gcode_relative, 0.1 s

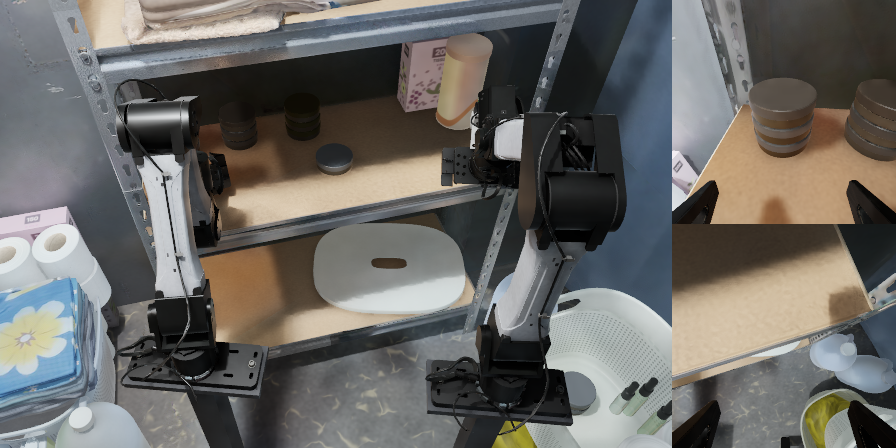R 391 -209 87, 56 3 -83, 4 -100 -1, 93. L 415 351 53, 88 42 -21, 43 -90 0, 95. Camera -417 -24 823, 67 6 -74, 9 -100 0

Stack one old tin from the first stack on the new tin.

T1 G91 G1 X-0.7 Y-0.8 Z-0.8 A0.1 B0.2 C0.1 S94.4
